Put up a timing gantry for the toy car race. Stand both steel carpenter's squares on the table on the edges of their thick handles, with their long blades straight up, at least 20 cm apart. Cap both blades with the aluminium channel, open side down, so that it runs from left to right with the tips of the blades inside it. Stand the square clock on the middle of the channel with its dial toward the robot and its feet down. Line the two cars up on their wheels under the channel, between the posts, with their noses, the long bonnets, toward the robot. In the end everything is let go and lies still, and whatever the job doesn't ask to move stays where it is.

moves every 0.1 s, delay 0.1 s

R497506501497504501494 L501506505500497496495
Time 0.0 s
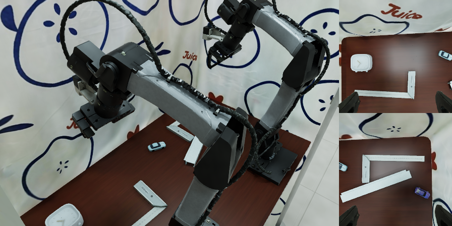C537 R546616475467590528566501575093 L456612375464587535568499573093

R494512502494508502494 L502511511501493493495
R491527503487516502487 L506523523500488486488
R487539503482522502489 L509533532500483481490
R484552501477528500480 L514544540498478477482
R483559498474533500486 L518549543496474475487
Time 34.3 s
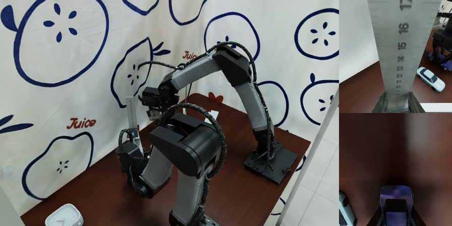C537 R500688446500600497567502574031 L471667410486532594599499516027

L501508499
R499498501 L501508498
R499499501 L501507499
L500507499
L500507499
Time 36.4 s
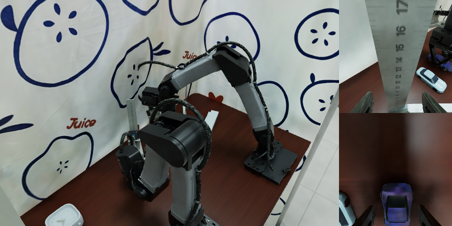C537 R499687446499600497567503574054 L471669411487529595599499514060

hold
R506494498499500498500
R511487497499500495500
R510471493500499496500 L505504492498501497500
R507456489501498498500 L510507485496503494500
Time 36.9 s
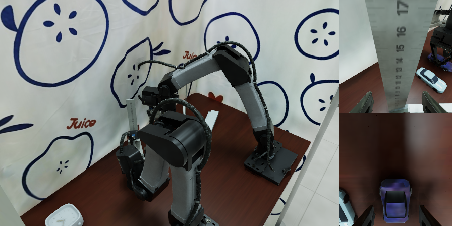C537 R500686446502600496567501574054 L471669411487529595599499514060

R507441476503496502500 L518507472494503491500
R508430464505494506500 L525511460492503487500
R514423460505494509500 L541510464490505486500
R518422463504495510500 L553509474489508485500
R524422479502498512500 L568515488487514484505
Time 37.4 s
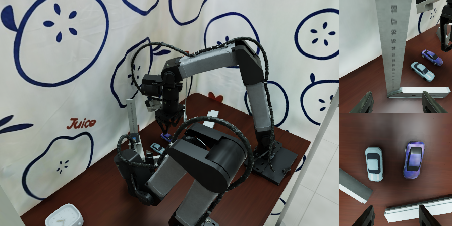C537 R501664434496600498561504579054 L475663401489530595599497513060

R527423490501501513500 L576524497483518482505
R531424505499503516500 L579538502477521480505
R533426512497505518500 L573542504473520482500
R534430522495507520500 L563534515474517489500
R534433526493507521500 L554524527477515496500
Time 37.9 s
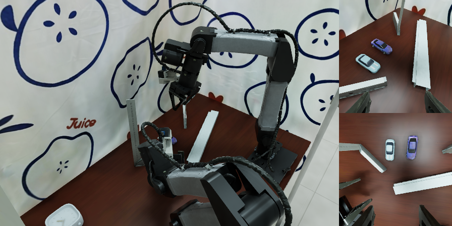C537 R511634432475597499561517577054 L505666404523544587597485482067

R531436527492506523500 L542514546484511504500
R529439527491504526500 L530506561491507509500
R525442529491503529500 L520500573500501512500
R522443531492503531500 L514496580506498513500
R517448534494502531500 L513499577509496511500
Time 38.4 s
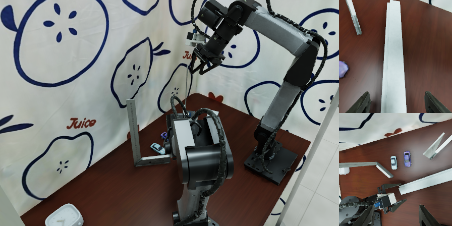C537 R525610449446584498566543562054 L525670424538559571592486463067

R514452537497502531500 L513502574511495510500
R511461533499501527500 L513511558509495507500
R508467530501500524500 L512518546508496505500
R504475523503498518500 L505522525503496503500
R502482520504498514500 L500523512500496502500
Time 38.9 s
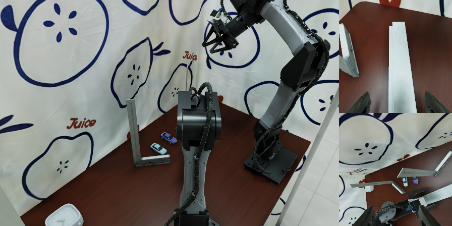C537 R534597466424565504558566548054 L534675448533556576592499461067

R499486512505497510500 L498514505500496501500
R497489505505496507500 L498509504500497500500
R495490501506496505500 L499507502
R495492502505496505500 L499508501
R496493502505497504500 L499509500
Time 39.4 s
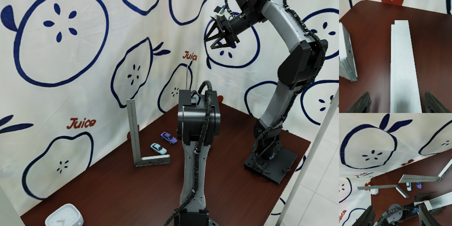C537 R535595469420559504554569548054 L534677450531555577593500462067

R496493502505497504500 L499509500
R496494502505497504500 L499509500
R496494502505497504500 L499509500
R496494502505498504500 L499509500
R496494503505498503500 L500508500
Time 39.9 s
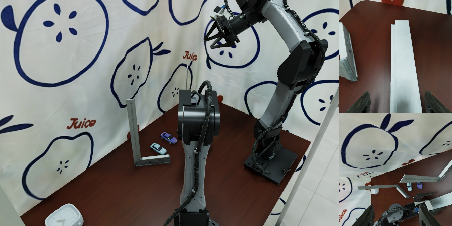C537 R535594469419559504553570549054 L533678450531555577593500463067

R496494502504498503500 L500505500
R497494502504498503500
R497494503504498503500
R497494502504498503500
R497495502504498503500
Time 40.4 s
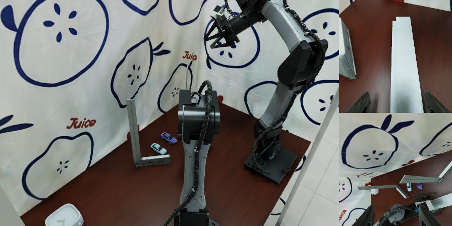C537 R535594470419559504553569549054 L533679450530556577593499464067

R497495501504498503500
R497495501504498503500
R497495501504498503500
R497495502504498503500
R497495502504498503500
R497495501504498503500
R497495501504498503500
R497496501503498503500
R498496501503498503500
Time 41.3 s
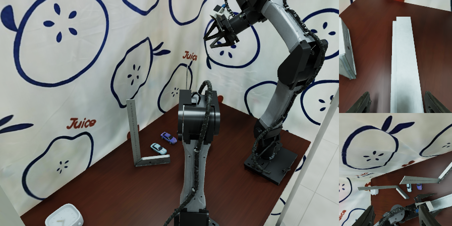C537 R534594470419558504553569549054 L533680450530556577593499464067

R498496500503498503500
R498496500503498502500
R498497501503498502500
R498497501503498502500 L502502499
R498497501503498502500 L504504498
R498497501503498502500 L506505498
R498497501503498502500 L506507497
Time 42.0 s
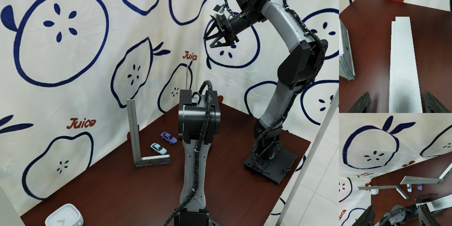C537 R534594470419558504552569550054 L534680450530556577593500464067

R498497501503499502500 L505508496
R498497501502499502500 L504509495
R498497501502499502500 L502510496
R498497500 L501511497
R498498500 L499510497
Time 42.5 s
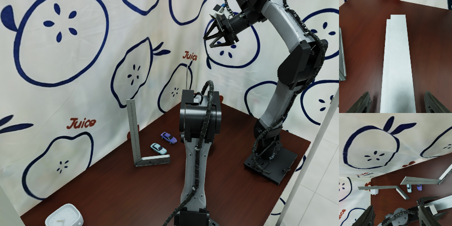C537 R534594470418558504551569551055 L537682450531556577593499463067

R499497500 L499511496
R499498501 L499510496
R499498500 L499510497
R499498500 L499510497
R499498500 L499511497
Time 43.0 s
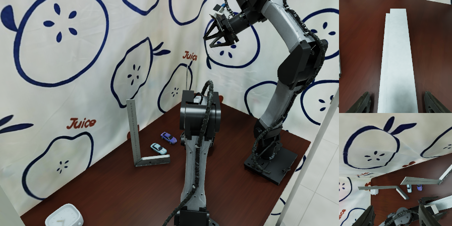C537 R534593470418558504551569551055 L537685450531556577593499464067

R499498500 L499511497
R499498500 L499511497
R499498500 L499510497
L499510497
L499513495
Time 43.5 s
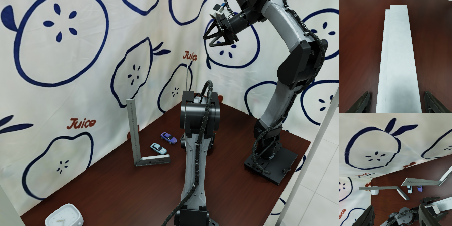C537 R534593470418557504550569552055 L537688450531555578593500464067

L499516494
L499520492497500501500
L500500500500500500500
L500500500500500500500
L499501499
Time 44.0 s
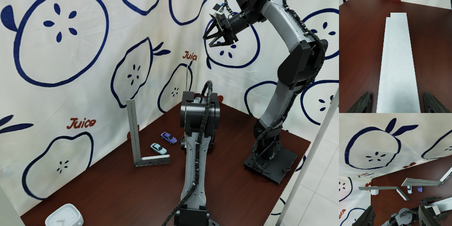C537 R534593470418557504550569552055 L537687452531550580593500464067

L499502498
L499501499
L499502498
L499502498
L499502499
L499502499499500501460
L499502498499500501460
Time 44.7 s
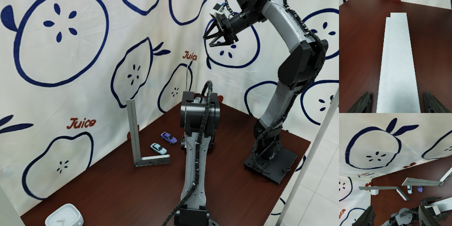C537 R534593470417556504550569552055 L538687452532550581593500464058

L499503498498500501460
L499505496498500501460
L499504497498500501460
L499504497498500501460
L499504497
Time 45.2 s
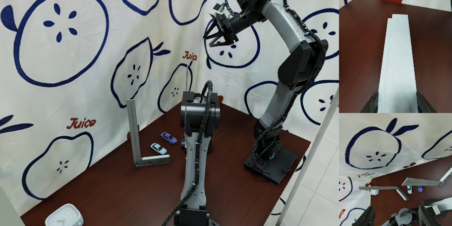C537 R534593470417556504550569552055 L537686453531550581593500464045

L499504497
L499503494495501501490
L499502491493501501490
L500491488490502502490
L500482485488503503490
L502470482489506505490
L504460481491510506490
L505454480493513507490
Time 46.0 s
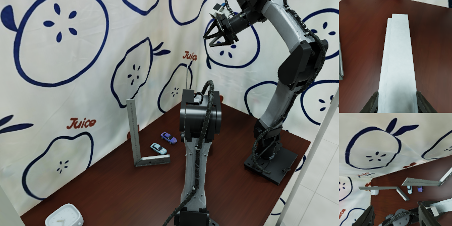C537 R534593470417556504550569552055 L537681449531558575593499463045

L504450480495516507490
L501450478496517507490
L499451474496517507490
L494451472496517507490
L492448470497517507490
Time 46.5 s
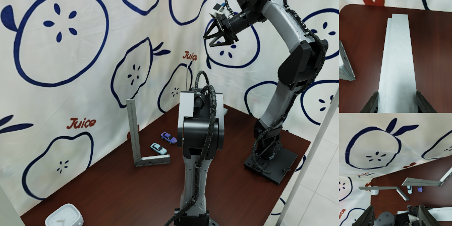C537 R534593470417556504550569552055 L538664443536566566585505448045

L492445468498517505490
L492444465498516504490
L492443463498516502490
L491442462499516501490
L490440463499514499490
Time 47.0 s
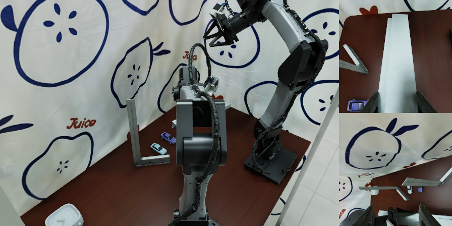C537 R534593470417556504550569552055 L532644435541570559576510436045

L491438463500513496490
L488435470501511493490
L485433476502509490490
L480436487503505488490
L477445496502503485490
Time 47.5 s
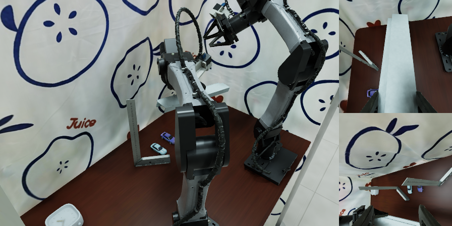C537 R534593470417556504550569552055 L523618429547566559571511431045

L472457503501502483490
L468462508501500482490
L469470509503500485490
L474476508504501487490
L481481505504502489490
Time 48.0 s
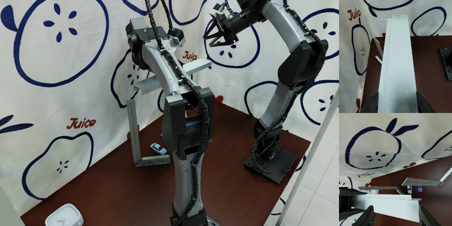C537 R534593470417556504550569552055 L506604437551558564577503436045

L489483502504502491490
L492488502504503493490
L493491501504503495490
L492492503504502496490
L492494502504502496490
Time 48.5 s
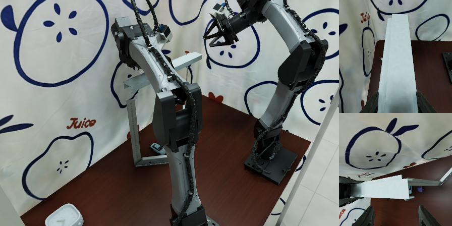C537 R534593470417556504550569552055 L498603441553554565578500437045

L494493501504502496490
L497491500505502496490
L498492499504502496490
L499493499504503497490
L498496499504503496490
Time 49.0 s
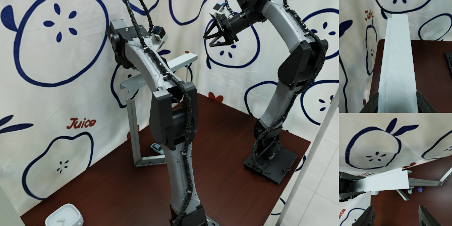C537 R534593470417556504550569552055 L495605442553554566578499438045

L498496500503502496490
L500494498504502496490
L502492498504502497490
L502492497504503497490
L502492497503502497490
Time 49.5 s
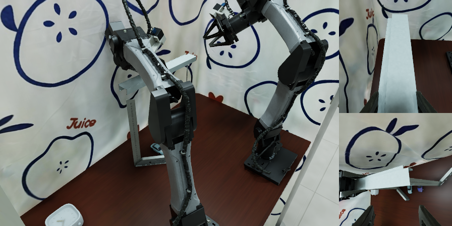C537 R534593470417556504550569552055 L494606443553554565578499438045

L503491497503502496490
L502491497503502496490
L502491497503502496490
L503491497503502496490
L503491497503502496490
L503491497503502496490
L503491497503502496490
L503491496503502496490
L502492497503502497490
L502493497502502498490
L502494497
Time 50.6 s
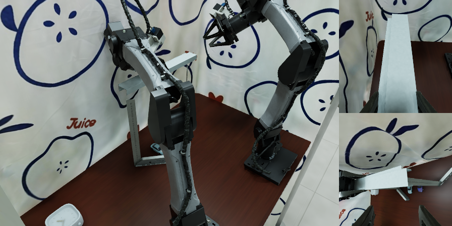C537 R534593470417556504550569552055 L494605443554552566578498437045

L502495497
L501496497
L501497498
L501497498
L501496498
L501496498
L501496498
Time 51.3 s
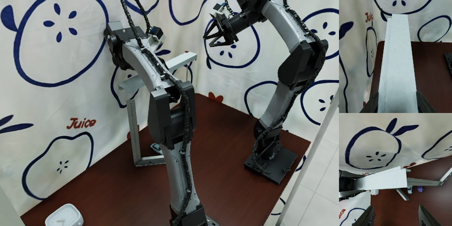C537 R534593470417556504550569552055 L494605443555552566577498437045

L502496498
L502497498
L502496498
L501500496
L500504496500500498490
L500504495
L500503495
L501499494
L502497494503500500490
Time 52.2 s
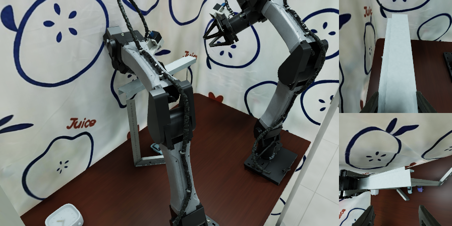C537 R534593470417556504550569552055 L493609443556553564578495437045

L502495492503499501490
L502493492504499501490
L501495491503499501490
L500493493503499501490
L501491494503499501490
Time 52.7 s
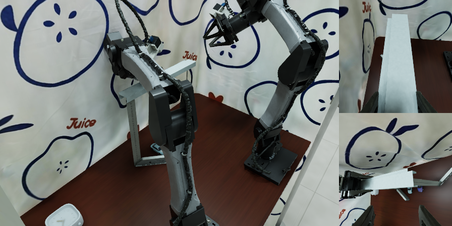C537 R534593470417556504550569552055 L493612442556552564578494437045

L502489494503499501490
L502489494503500501490
L503488494
L503488494
L503488494
L503488494
L503488494
L502489494
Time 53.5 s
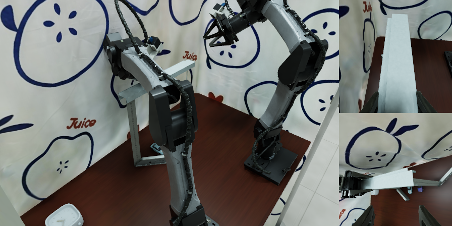C537 R534593470417556504550569552055 L493612442556552565578495438045

L502492495
L501497497
hold
hold
hold
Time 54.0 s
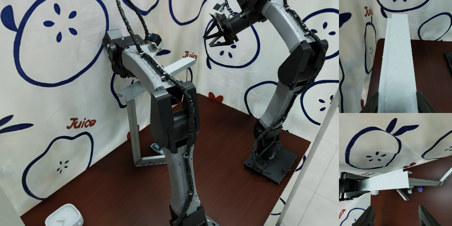C537 R534593470417556504550569552055 L493610441555551566578497438045

L501502500
L501504500498500498490
L501506500
L501508500
L501510500
L500508501
L500506501
L500504501
L500503501
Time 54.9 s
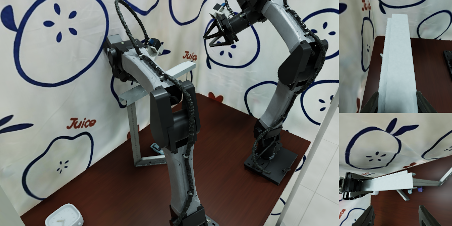C537 R534593470417556504550569552055 L494614440556552565578494438045

L500502501
L500502501
L500503501
L500503501
L500504501
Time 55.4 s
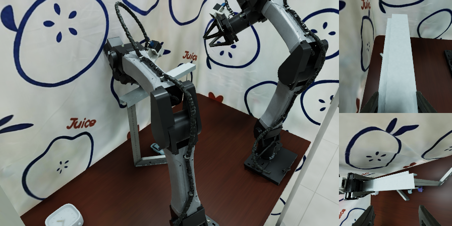C537 R534593470417556504550569552055 L494615440556552565578494438045

L500505501
L499506501
L499507500
L499508500
L499509500
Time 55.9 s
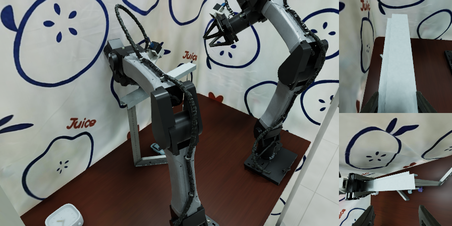C537 R534593470417556504550569552055 L494616441556550566578495437045

L498510500
L498511500
L500500500500500500490
hold
hold
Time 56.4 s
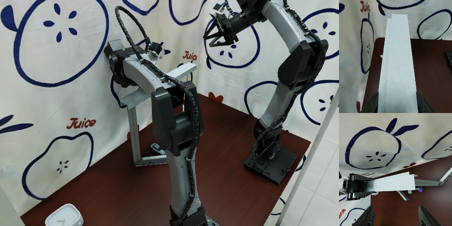C537 R534593470417556504550569552055 L494616440556549566577496437045

hold
L500500500500500500539
L500500500500500500539
L500500500500500500533
hold
hold
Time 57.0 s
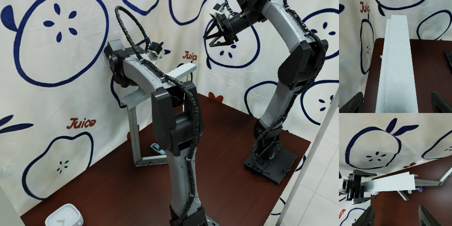C537 R534593470417556504550569552055 L494616440557549566577496437082

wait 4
L500497495497500498500
L501493489494500497500
L489480483494496496500
L478473479495493496500
L460474470493484494489
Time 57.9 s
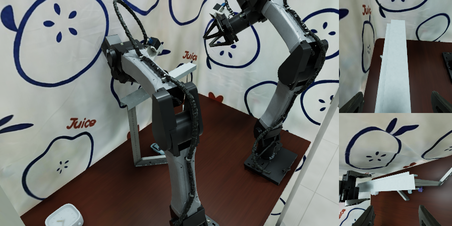C537 R534593470417556504550569552055 L492609437555549568579496439082

L449481463491479491489
L445490456489474488483
L446492451489471486489
L451496446489469486484
L453496442490468488489
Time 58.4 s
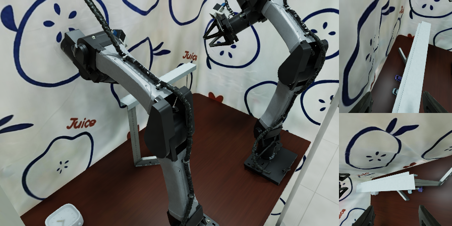C537 R534593470417556504550569552055 L468600421534550580594486469060

L455503439488468490484
L454513439487469491489
L454532441483472490495
L454546442481474490500
L458561445477478490500
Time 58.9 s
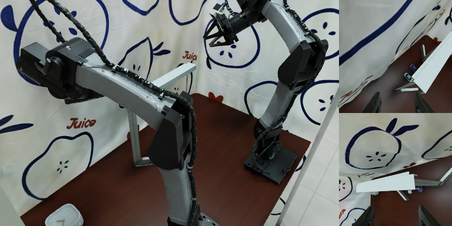C537 R534593470417556504550569552055 L448600397504557582596476512042

L461570447475481490500
L465577451472484489500
L466584453470485489500
L468588455467485488500
L471589455465485488500
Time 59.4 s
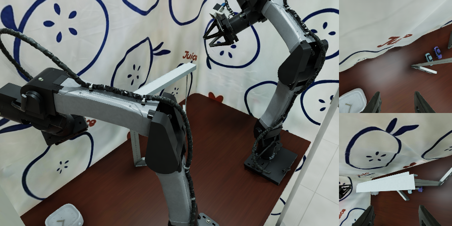C537 R534593470417556504550569552055 L435623378495578562587473541042

L474586456463483490500
L477585455461482491500
L482580459461482493500
L484576464463483494500
L490568474470487495500
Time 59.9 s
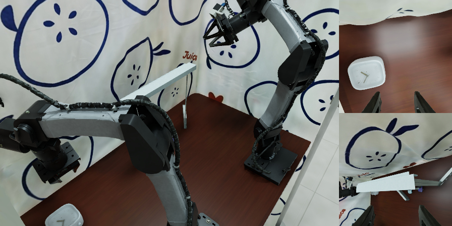C537 R534593470417556504550569552055 L428652364497597525574485566042

L494561481476489496500
L500547485483493497500
L504536489488496497500
L503524493491498497500
L503517495493499497500
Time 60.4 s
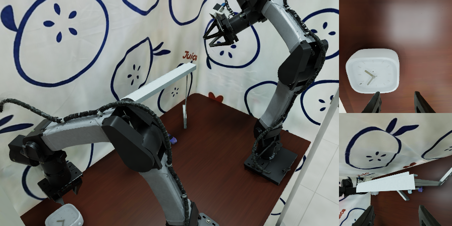C537 R534593470417556504550569552055 L427668359499600505566497575042

L503515496494500497500
L504514497494500496500
L505514497494500496500
L506514497495500496500
L506514497495500496500
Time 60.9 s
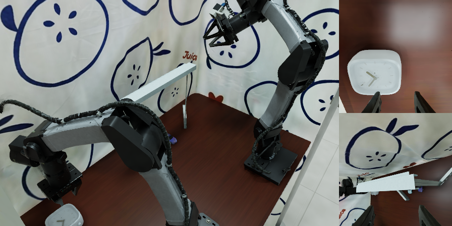C537 R534593470417556504550569552055 L426669359497600504566499576042

L506514496495501495500
L506514496494501495500
L506514496494501495500
L506513496494501495500
L506513496494501495500
L506513496494501495500
L506513496495501495500
L506513496495501495500
L506513496495501495500
L506513496494501496500
L506513496494501496500
L506512497495500496500
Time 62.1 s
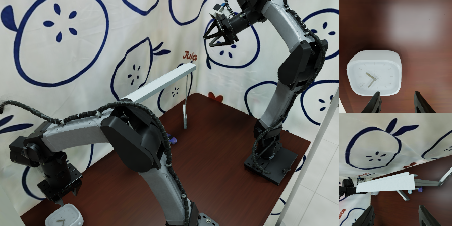C537 R534593470417556504550569552055 L426670359498600504566499575042

L506510497496500496500
L506510497496500496500
L506510497496500496500
L506510497496500496500
L506510497496500496500
L506510497496500496500
L506508498497500497500
L505505499498500497500
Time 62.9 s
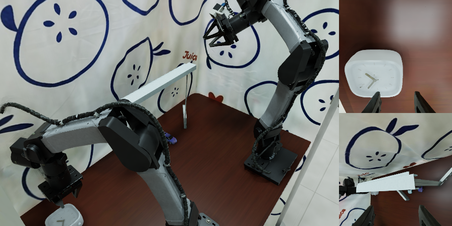C537 R534593470417556504550569552055 L426672359499600501566499575042

L503502499
hold
hold
hold
hold
L503501500499501500500
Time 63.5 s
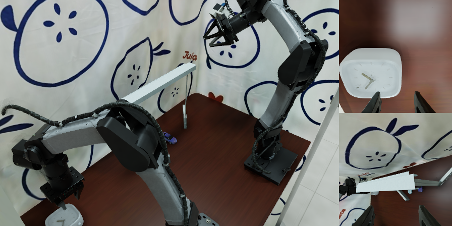C537 R534593470417556504550569552055 L427673358501600500566499575042

L504503500499502499500
L506504500498502499500
L505506500
L503508500
L501508500
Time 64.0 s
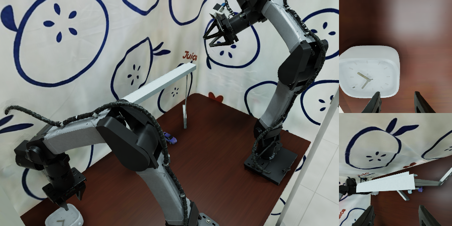C537 R534593470417556504550569552055 L429674358503600498566499575042

L498509501
L498511501
L497510501
L497511501
L497510502
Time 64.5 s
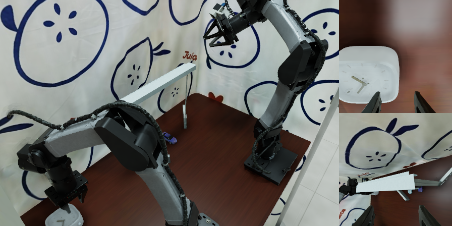C537 R534593470417556504550569552055 L430677358504600498567499575042

L497510501
L497510501
L497511501
L498510501
L497511501
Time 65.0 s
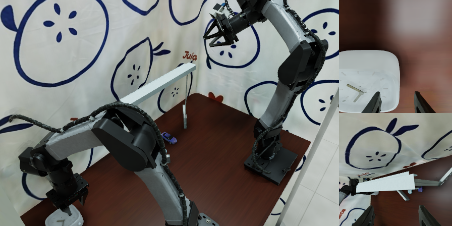C537 R534593470417556504550569552055 L430680358504600498567499575042

L497510501
L497508501
L500500500500500500500
L500500500
L499499500
hold
L499499500500500501460
L499499500500500501460
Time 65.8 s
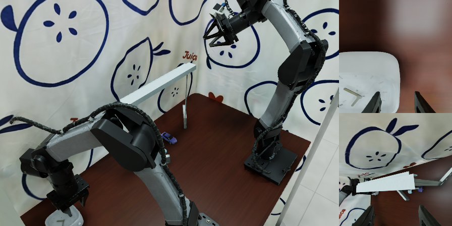C537 R534593470417556504550569552055 L430681358504600497567500575031

L499499501500500500480
L500499501501500500490
L500500501501500500490
L500499501501500500490
L500499501
L500499501
L504492500500500498490
L509485499499500496490
L507467501497501499490
